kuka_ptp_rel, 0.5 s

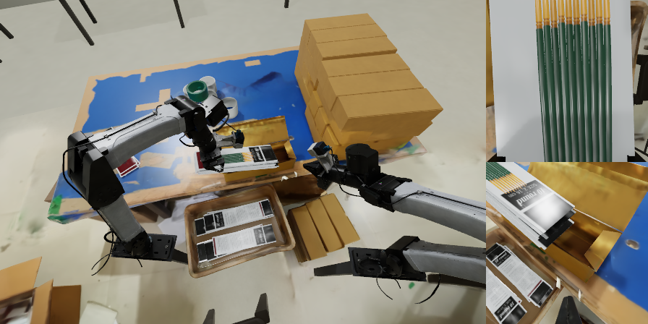R joints 34 74 31 10 -17 -11, 275 -151 127, 49 70 -52, 82 -58 0, 0. L joints -37 106 92 -71 10 35, 275 155 139, -3 -20 -98, -95 -30 9, 74. Camera -77 12 739, 51 8 -86, 7 -100 -5

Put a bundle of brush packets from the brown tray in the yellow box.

L: PTP_REL {A1 0.02, A2 3.74, A3 5.06, A4 -2.64, A5 -0.97, A6 -0.08}
L: GRIP(32.9)
